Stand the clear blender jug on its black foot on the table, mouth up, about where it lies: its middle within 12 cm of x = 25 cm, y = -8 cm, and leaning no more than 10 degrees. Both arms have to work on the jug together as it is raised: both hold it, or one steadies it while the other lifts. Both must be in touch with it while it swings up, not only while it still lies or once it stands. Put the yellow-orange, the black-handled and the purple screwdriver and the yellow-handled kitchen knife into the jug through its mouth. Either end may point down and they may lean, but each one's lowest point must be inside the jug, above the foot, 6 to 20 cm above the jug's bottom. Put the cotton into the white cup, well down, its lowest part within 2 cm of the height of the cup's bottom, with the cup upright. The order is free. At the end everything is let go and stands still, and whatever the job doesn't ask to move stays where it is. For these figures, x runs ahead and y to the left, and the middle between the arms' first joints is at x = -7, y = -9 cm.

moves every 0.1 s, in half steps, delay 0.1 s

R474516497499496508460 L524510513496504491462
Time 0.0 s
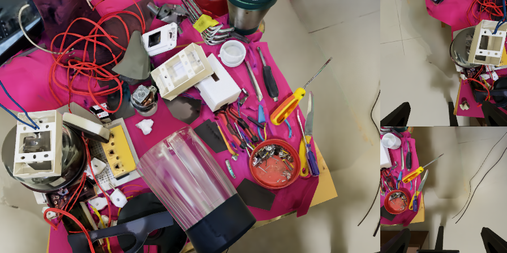C572 R610638304490589545598501520092 L398639260491588547598500520092

R448532494495492515460 L550518524491506482462
R426542492494490523460 L571526534489510473481
R434520494502492523460 L561518524490506476500
R430510495505492527460 L563514520491504474500
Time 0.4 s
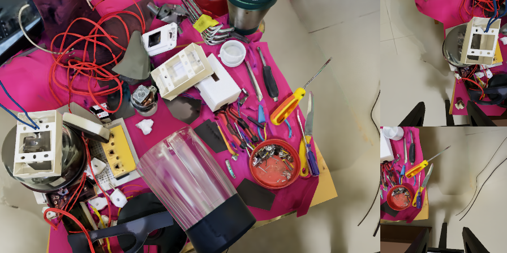C572 R604647303484591537597507524025 L405643265499591542599494514055

R423510496507492530475 L571512522489504470500
R410522493502488533493 L586514528488506465500
R428514495503492529500 L568508519491504470500
R427512497503492529500 L568506517491504470500
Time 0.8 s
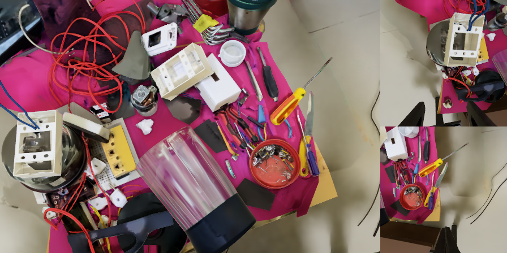C572 R594653302473590534594517528000 L414648270511592537598483511055

R421512497504492531500 L574506520489504470500
R406520492502488535500 L588512529486508465500
R425508496502492531500 L571508522489506470500
R425506498502492531500 L567506521489504470500
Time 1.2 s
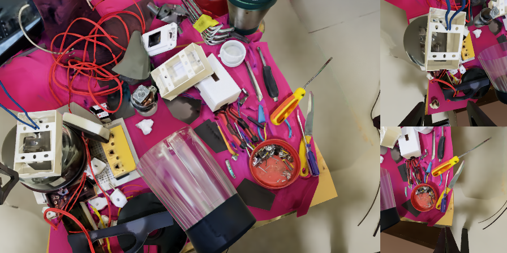C572 R584660301463588530591528531000 L424652274524592530596473509055

R419508499504492533500 L572502526492504468500
R406520492501488537500 L587508535489508463500
R426508494502490531500 L570504527491506470500
R425500498502492533500 L569502531493506470500
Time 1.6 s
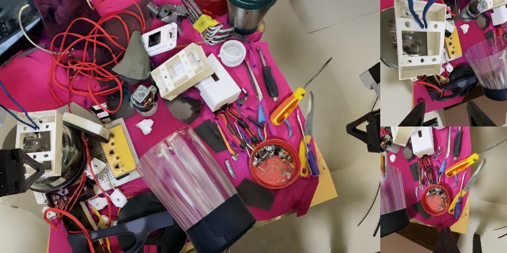C572 R575667299453584526586538534000 L433656278536591523592462508055

R416502501504490535500 L573500532494506468500
R404518492499486536500 L586504541493508464500
R424510494498490530500 L569502531491506470500
R423510500498490532500 L569502531492506468500
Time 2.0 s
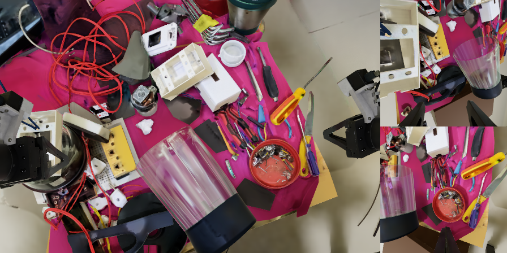C572 R565671298443579523580547537000 L442660283546587517588452507055

R416512503498490534500 L573500534492506466500
R403526496495486536500 L586504541491508462500
R421514495496488530500 L572502530492508468500
R421510497498488532500 L572502530490508468500
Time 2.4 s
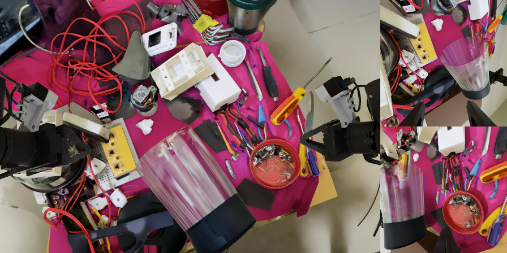C572 R555678297434573518573556538000 L451664288557582510581442507055

R415506498500488535500 L573500532490508466500
R403520494497484538500 L586504539489510461500
R422512493496486532500 L570502527490508468500
R421506495498488532500 L572502526488508467500
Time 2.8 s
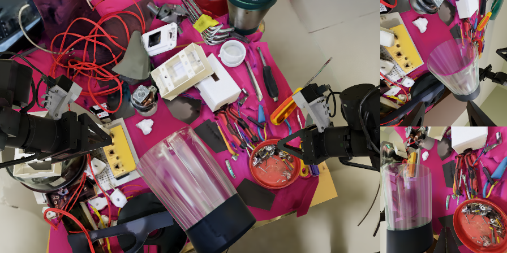C572 R545685296426566513565565539000 L460668294566575504574434506055

R415502496499486536500 L574498528488508465500
R402514492497484538500 L585504536487510461500
R424510492496486532500 L571504523488508467500
R432500493498488530500 L571504522486508467500
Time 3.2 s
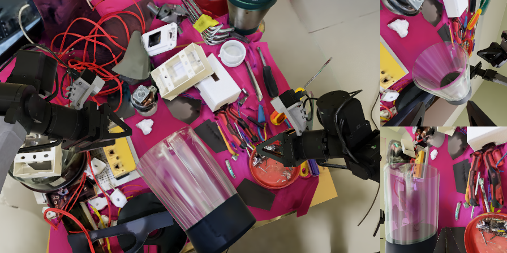C572 R535692296419559508557573538000 L470672299575566498566425507055

R434488496502488531500 L575500524484508464500
R430496491500486531500 L580502531485510463500
R445498488499486524500 L568504519484508466500
R456494488498488522500 L559502509483508470500
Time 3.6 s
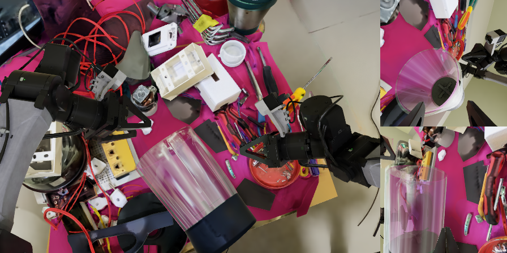C572 R527694296414551505549578539000 L479676304582557492558419507055

R463486489500490520500 L551492508485506471500
R466490487501490518500 L549488511489506473500
R468494486499490516500 L544492502486506475500
R472494485499490514500 L539494499486506479500
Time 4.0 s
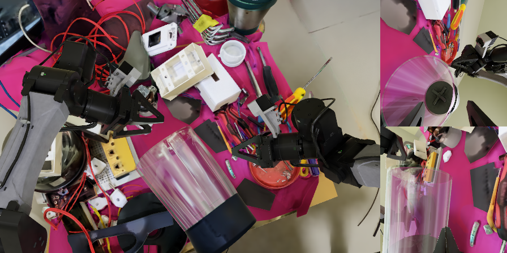C572 R524695297411546505544580540000 L484678307586550489551414508055

R478492486500490512500 L535492498486504479500
R482488486500490510500 L531490498487504481500
R486490485499492508500 L529492495485504483500
R488492486499492508500 L531492500487504483500
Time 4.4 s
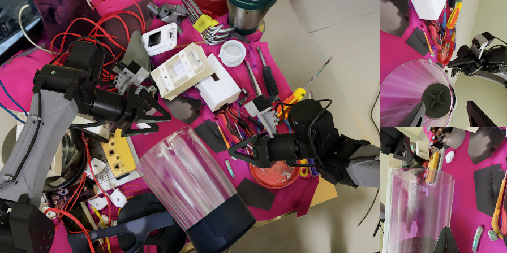C572 R522695297410544504542581541000 L487679308588546487547412508055

R488492486499492506500 L529492497487504483500
R488494486499492506500 L522492490484504487500
R490496486499492506500 L517490487486502487500
R493496493499494504500 L515488486486502489500
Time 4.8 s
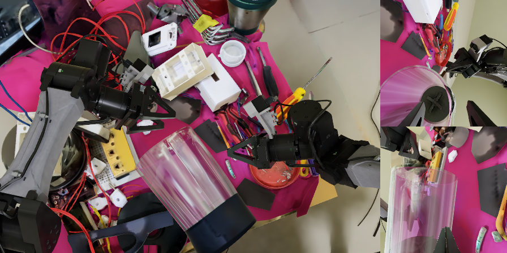C572 R521694295409542502539582541000 L489679310589543486545411508055

R496496497 L513488484486502489500
L513488486488502490500
L513488486487502492500
L510490488487502492500
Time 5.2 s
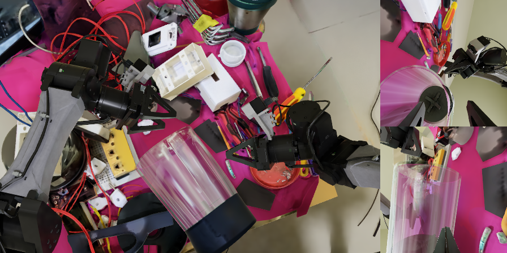C572 R521694295409541500538583542000 L490679309590541485543410509055

L506494489489502494500
L503498494493500497500
hold
hold
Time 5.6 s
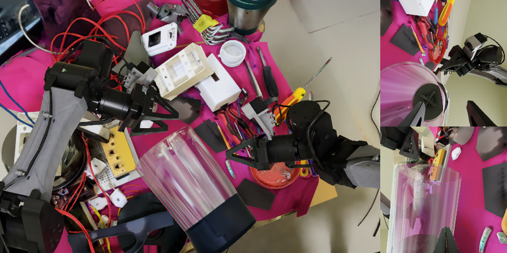C572 R521694295409541500538583542000 L491678308591538483540409513055

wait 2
R494500497 L510506492500502500500
R487500492 L522512482498504500500
R482502488 L533516476496506497500
R481502490 L537506476503508496500
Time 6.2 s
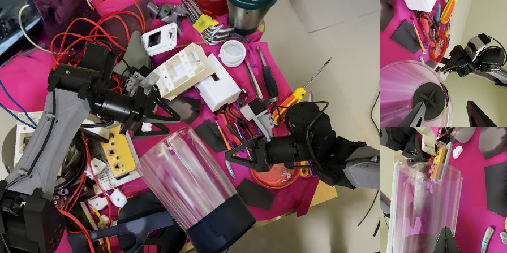C572 R519694292409541498537583542000 L493682305590538479541411519055

R484504497 L536490484507506493500
R489502504500508500500 L524482490509504494500
R491502506502508500500 L518480493509502494500
R493502507502508500500 L515474497513502494500
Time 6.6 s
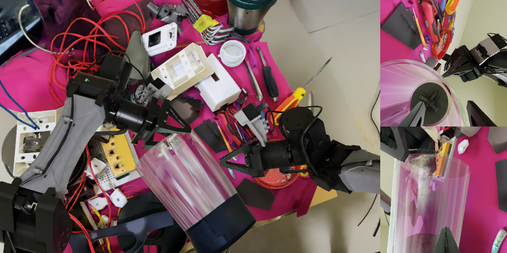C572 R517694290409541497536583542000 L498686302590536475541411520055

R493504507502508498500 L515472497513502494500
R493504505500508498500 L517466495514502492500
R497506507500508498500 L513462496514502492500
R497504507502506498500 L513460498516502493500
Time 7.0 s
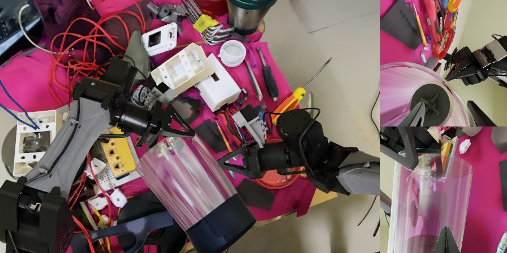C572 R516694290409541497536583542000 L500688300590535473541411522055

R497504507502506498500 L512456500516502493500
R497504507502506498500 L508458500515500495500
R496504509502506498500 L506458501515500495500
R498504510502506498500 L504458503515500495500
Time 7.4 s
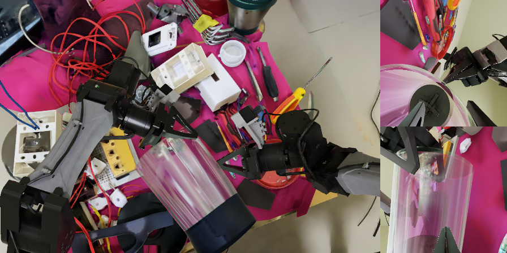C572 R516694289409541497536583542000 L501688299590534473540411522055

R498504510502506498500 L503454505517500495500
R498502510502506498500 L501454504515500495500
R498502510502506498500 L501454504515500495500
R499502508 L501458504515500497500
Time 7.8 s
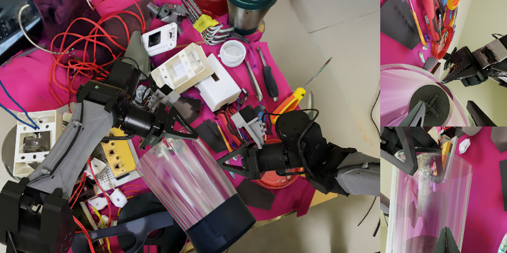C572 R516694290409541498537583542000 L501686300590534474540410519055

R499500506 L502472502511500498500
R499498506 L502492500
R499498504 L500508500
L500514498
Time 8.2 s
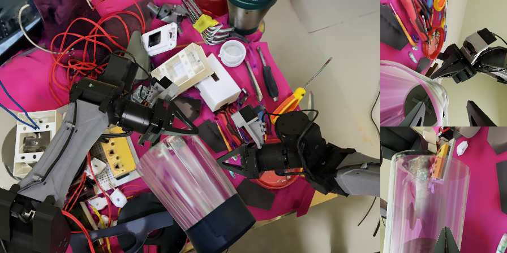C572 R516695290409542500538583542000 L501681300591534476538409514055

L500510500
L500510500
L500508500
L500508500
L500508500
L500508502
L500508502
L500508502
L500508502
L500508502
L500508502
L500506502
L500506502
L500506502
L500508502500500500460
L500508502500500500460
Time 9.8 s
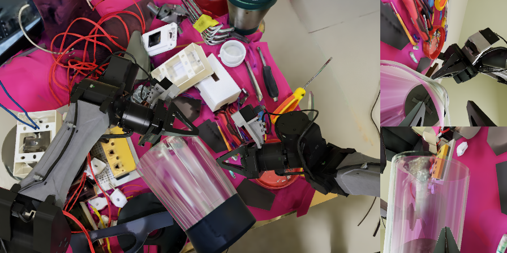C572 R515695291409541500538583542000 L501682300591534475538409515036

L500506502500500500464
L500500500500500500484
L500498500500500500488
L500498500500500500488
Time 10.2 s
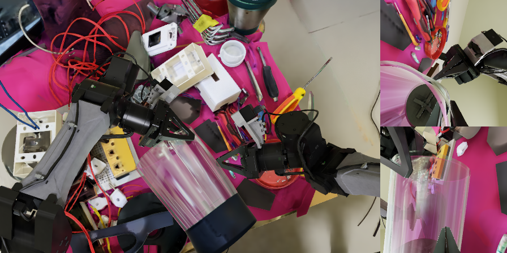C572 R515695291409541500538583542000 L501683300591534475539409515012

R489494494 L500492500502500500488
R480492486 L500488502506500501490
R479484490 L502474502511500506490
R479474490499498504500 L504460503519500510490
R479460490503494507500 L506436501530498516490
R481444490504492511500 L511414498543498520490
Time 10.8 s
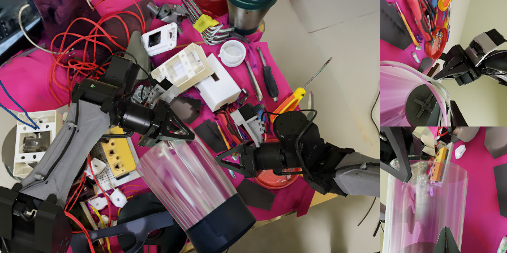C572 R515694292410543503540582541000 L502683300590536475540410516012

R485432485508492514500 L514394488552498524490
R490422478509490516500 L520382481562498526490
R500416465509488518500 L521382473567498525490
R507418454509486518500 L522388472567496523490
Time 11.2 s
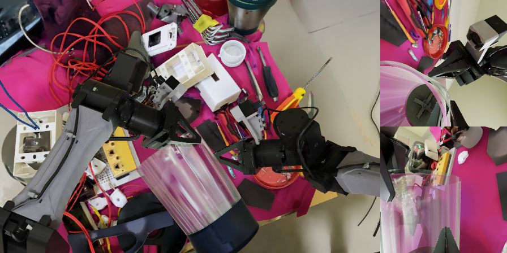C572 R514689293408540505538582543000 L506673294584551480553415502012

R515430442509486516500 L522398470567494521490
R521444431508486514500 L524404468565494520490
R526454426508488514500 L527408466565492520490
R528458426508488514500 L528410469566490518490
